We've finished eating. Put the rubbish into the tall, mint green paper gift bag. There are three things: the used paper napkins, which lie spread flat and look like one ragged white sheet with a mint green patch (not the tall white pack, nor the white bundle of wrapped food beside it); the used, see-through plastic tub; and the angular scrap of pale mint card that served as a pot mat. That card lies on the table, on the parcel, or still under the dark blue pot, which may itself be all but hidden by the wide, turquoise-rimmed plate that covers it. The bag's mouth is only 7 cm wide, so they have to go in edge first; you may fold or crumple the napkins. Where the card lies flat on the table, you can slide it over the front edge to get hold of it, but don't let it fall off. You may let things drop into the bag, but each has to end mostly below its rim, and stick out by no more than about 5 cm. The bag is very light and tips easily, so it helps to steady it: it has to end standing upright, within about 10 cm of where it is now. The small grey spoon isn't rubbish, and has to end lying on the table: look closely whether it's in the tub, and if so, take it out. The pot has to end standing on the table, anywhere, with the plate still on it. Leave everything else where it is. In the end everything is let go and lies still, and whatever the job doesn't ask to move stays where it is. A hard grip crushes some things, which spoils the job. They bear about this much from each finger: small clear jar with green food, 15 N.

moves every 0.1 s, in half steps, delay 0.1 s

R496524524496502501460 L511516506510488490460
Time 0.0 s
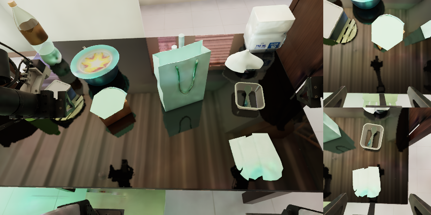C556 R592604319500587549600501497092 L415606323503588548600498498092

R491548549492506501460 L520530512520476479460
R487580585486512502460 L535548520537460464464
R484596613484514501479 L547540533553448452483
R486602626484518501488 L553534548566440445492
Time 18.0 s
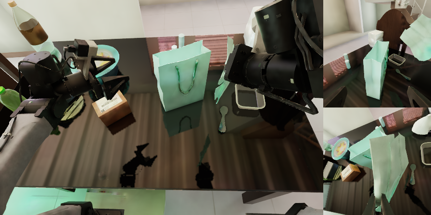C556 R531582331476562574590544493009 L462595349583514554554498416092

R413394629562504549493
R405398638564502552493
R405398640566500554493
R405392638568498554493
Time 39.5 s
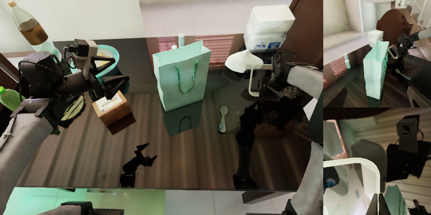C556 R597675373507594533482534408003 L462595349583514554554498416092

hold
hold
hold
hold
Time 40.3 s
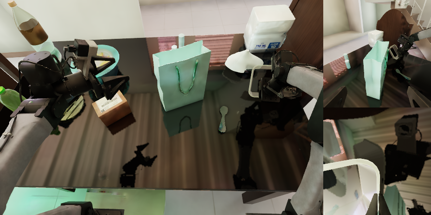C556 R597676372506595531482532407002 L462595349583514554554498416092

R501492506
R503480519511500498500
R504476523515500496500
R502476523513500498500
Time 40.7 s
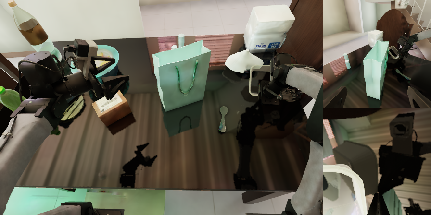C556 R596679369506596527482528406000 L462595349583514554554498416092

R502478521513500498500
R502476521513500498500
R503476519511500498500
R502478514509500497500
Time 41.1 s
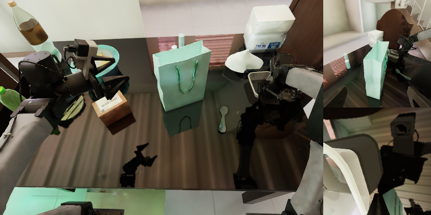C556 R597679370506596529482529406000 L462595349583514554554498416092

R500480510506500499500
R501482508
R501482506
R501484506
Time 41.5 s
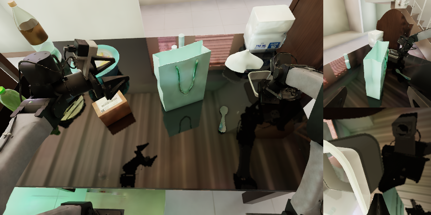C556 R597678371506595530482531407000 L462595349583514554554498416092

R501490504
R500494502
hold
hold
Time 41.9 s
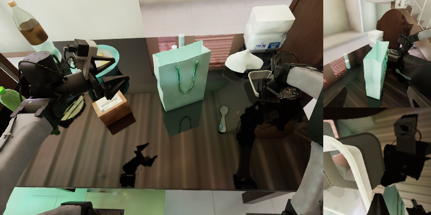C556 R597677371506595531482532407000 L462595349583514554554498416092

R499476494500500500490
R496454485
R498436479
R497430471
R510456475494490501540
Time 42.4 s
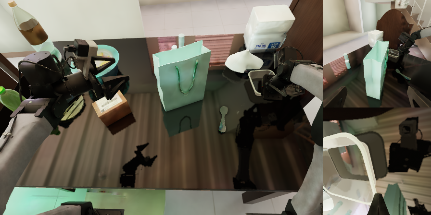C556 R597669372507593535482536408000 L462595349583514554554498416092

R524482480492482501540
R537506484487474502528
R543516487487468502500
R524522490487474502500
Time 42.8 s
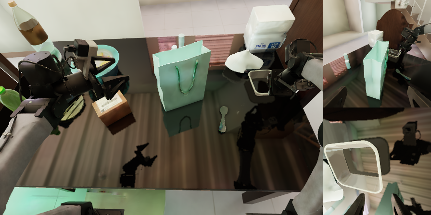C556 R602661371506592537488538408041 L462595349583514554554498416092

R502538486485480504500
R487552481483486507500
R485554483483490507500
R487552483483494507500
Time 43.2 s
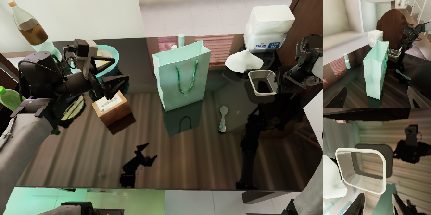C556 R606658371505592539496540408042 L462595349583514554554498416092

R487552483483496507500
R490548486485498505500
R493532491489498504500
R495512495
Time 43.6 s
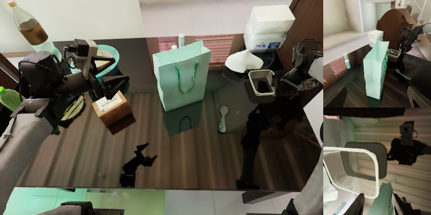C556 R605664369502594533497533406042 L462595349583514554554498416092

hold
R500496502
R499496504
R499496504
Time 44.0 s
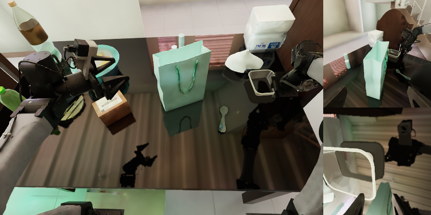C556 R604665369501595532497532405042 L462595349583514554554498416092

hold
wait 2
R500506510500496500500
R501512518500494500500
R501524520500494500500
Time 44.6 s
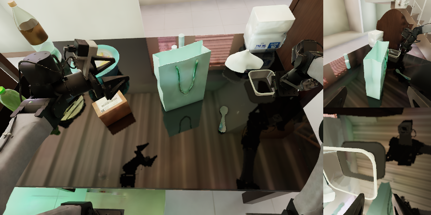C556 R605664370501594533497533406042 L462595349583514554554498416092

R497536516
R496542513
R497540518
R498540522504496499500
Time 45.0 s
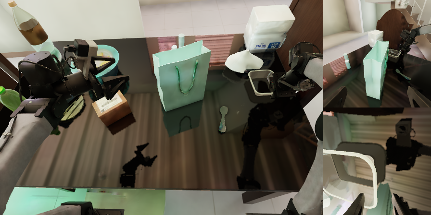C556 R605669371500595530498530405042 L462595349583514554554498416092

R498542522506496499500
R497532518506498499500
R496522513506498499500
R495516507
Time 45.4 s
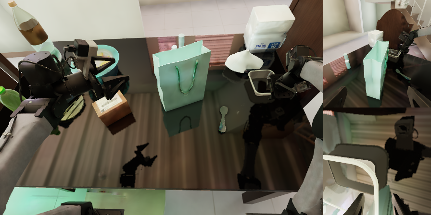C556 R605673373500595531499531405042 L462595349583514554554498416092

R495516503
R496516501
R494516501
R496514499
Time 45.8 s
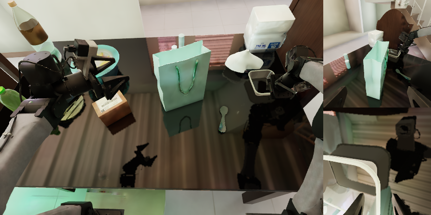C556 R605674373500595532499532405042 L462595349583514554554498416092

R497506504
R500502502
hold
hold
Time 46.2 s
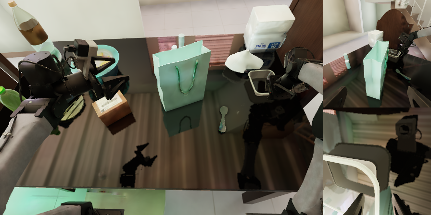C556 R605675374500594533500533406042 L462595349583514554554498416092

hold
hold
R500502498498500500495
R500500500498500500495
R500500500498500500495
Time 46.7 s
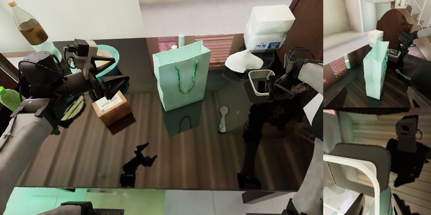C556 R605675374500594533500533406039 L462595349583514554554498416092

R500500500498500500495
R500500500500500500495
R500498500500500500495
R500496500500500500495
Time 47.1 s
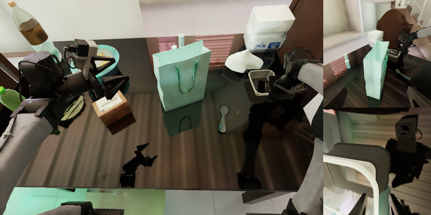C556 R605676374500595533500533405032 L462595349583514554554498416092

R500496500500500500495
R500496502500500500495
R500496502500500500495
R500496502500500500495
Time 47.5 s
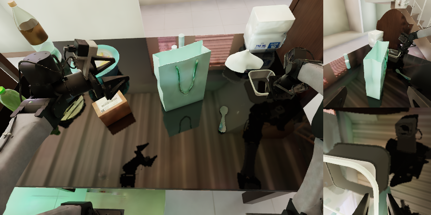C556 R604676374500595533500533405025 L462595349583514554554498416092

R502496502500500500495
R502496502500500500495
R500500500500500500495
R500502498498500500495
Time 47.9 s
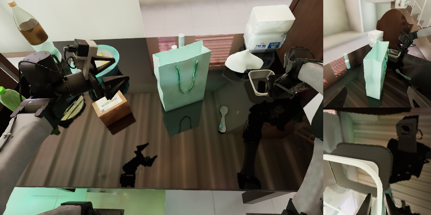C556 R605675375500594534500534406019 L462595349583514554554498416092

R500502498498500500495
R500502498498500500495
R500500498500500500495
R500498500500500500495
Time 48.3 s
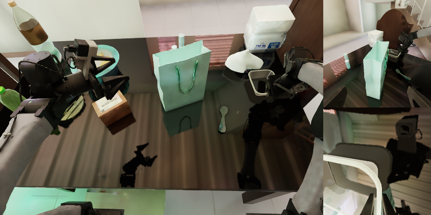C556 R605675374500594533500533406011 L462595349583514554554498416092

R500498500500500500495
R500498500500500500495
hold
hold
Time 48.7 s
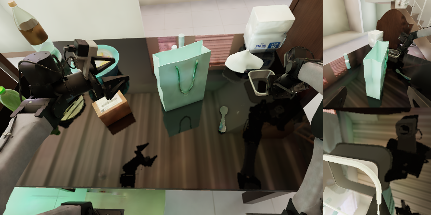C556 R605675375500594533500533406002 L462595349583514554554498416092

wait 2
R501478494
R500456490
R499422484500498498500
R498392479503494496500
R491370472508478489500
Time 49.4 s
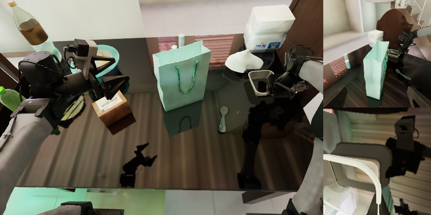C556 R604673373499595530501530405001 L462595349583514554554498416092

R485350471513462482500
R474348465517440471500
R466358460519424463500
R462372453518412454500
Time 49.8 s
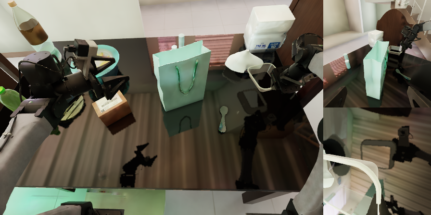C556 R601657369499594533521533408001 L462595349583514554554498416092

R465388445517406450500
R467396446516406446500
R468398448516404444500
R465396453519406440500
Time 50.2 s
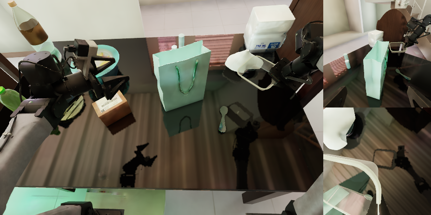C556 R593641363500591541566531431001 L462595349583514554554498416092

R463394455521408439500
R458392460525412435500
R455392466530414434500
R452392471532418432500
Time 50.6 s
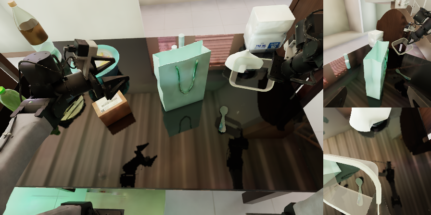C556 R585627357501587549595514474001 L462595349583514554554498416092

R451388479536420431500
R450386485541422430500
R451382489545424431500
R450378493550424432500
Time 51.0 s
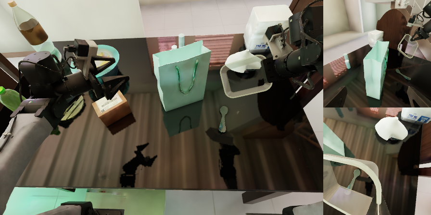C556 R574614353501580560597485519001 L462595349583514554554498416092

R449372499552426432500
R440366508556430435500
R432360517560434437500
R422346531569440441500
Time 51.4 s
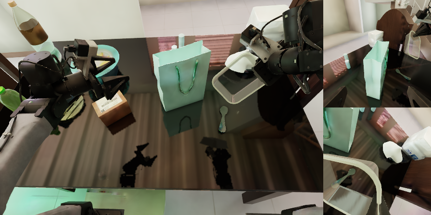C556 R561602352494570571568451554001 L462595349583514554554498416092

R416332540577446444500
R408328551582454449500
R404326560584460452500
R399346570581464455500
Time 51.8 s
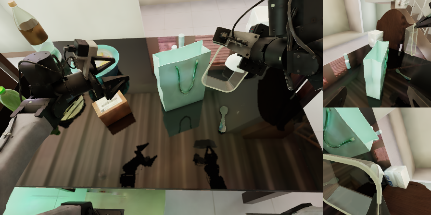C556 R546587356485554583536425555001 L462595349583514554554498416092

R394366571578468459500
R385394567573474466500
R377406564570480472500
R398414551562488484500
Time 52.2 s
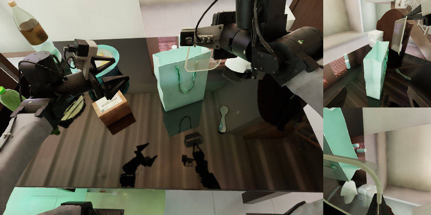C556 R526578366474536590504408538001 L462595349583514554554498416092

R424418542556494493500
R471416527544502502500
R499410518539506511500
R510412510532508514500
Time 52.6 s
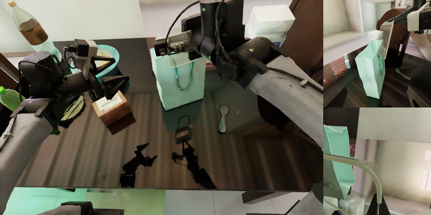C556 R511578371469526591490404524001 L462595349583514554554498416092

R513420506528506515500
R513426504524506516500
R513430504522506516500
R511434504520506516500
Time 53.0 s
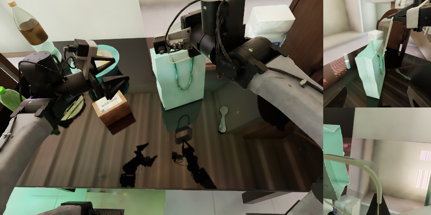C556 R511575372469522593491402520001 L462595349583514554554498416092

R512444502518506513500
R510460502512504510500
R506474499509502508500
R505484497503500505500
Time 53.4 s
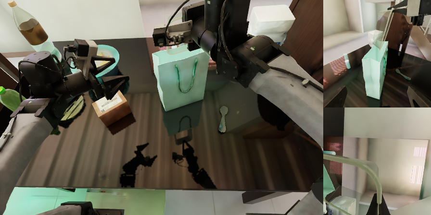C556 R512570373471515594495401514001 L462595349583514554554498416092

R503490496
R505496495
R503496494
R501496494
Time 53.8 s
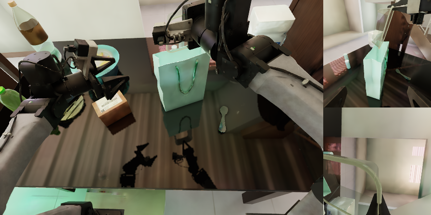C556 R512569373471513595496401513001 L462595349583514554554498416092

R501496494
R501496494
R501496494
R501498496
hold
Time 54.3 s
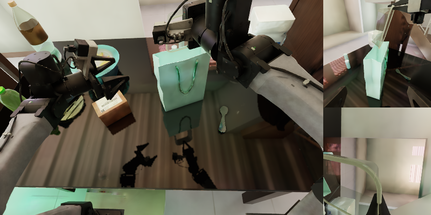C556 R512568372471513595497401512001 L462595349583514554554498416092

hold
R498504500
R498506500
R500504500
R500504500
R500504500
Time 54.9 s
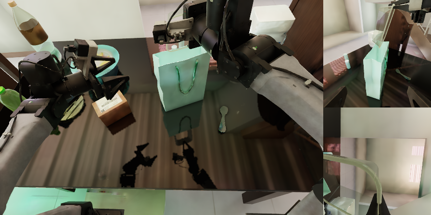C556 R512568372471513595497401512001 L462595349583514554554498416092

hold
hold
hold
hold
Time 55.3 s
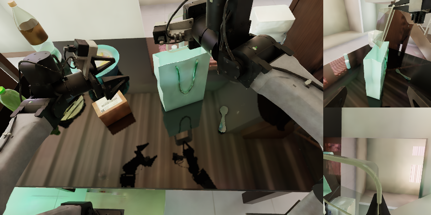C556 R512568372471513595497401513001 L462595349583514554554498416092

hold
R497526506496500499500
R496552510490500496500
R493580515485500495500
R493602519481500493500
R492608523479500494500
R494610525481500495500
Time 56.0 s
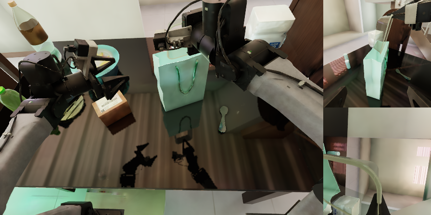C556 R512576373471519594495402519001 L462595349583514554554498416092

R491614527479500494500
R489626530477500492500
R486626532477498494500
R484640536475498492500
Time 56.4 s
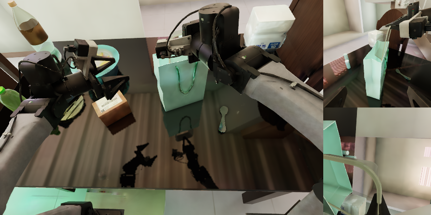C556 R512585374472527592493404526001 L462595349583514554554498416092

R484626534477498492515
R485602528483500493515
R488576520489500496511
R491566517490500496500
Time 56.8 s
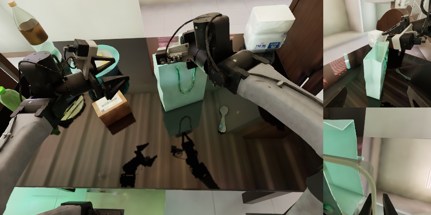C556 R512593376472532591492405531015 L462595349583514554554498416092

R491566517490500496500
R491562517490500496500
R491554517492498497500
R494536513
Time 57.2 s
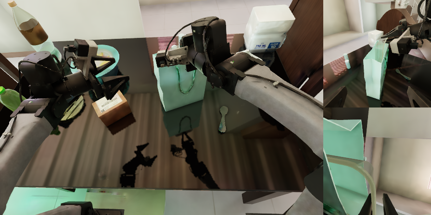C556 R511598377473535590491406534015 L462595349583514554554498416092

R497514506
R500494502
R498488500
R500492500
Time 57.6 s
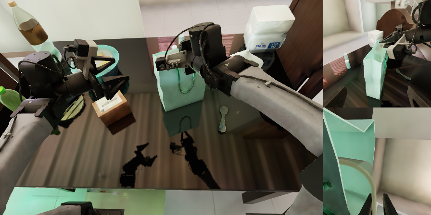C556 R511602378472537589490407536015 L462595349583514554554498416092

R500496498
R500496498
hold
R502496498
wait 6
R508496479
R513492460
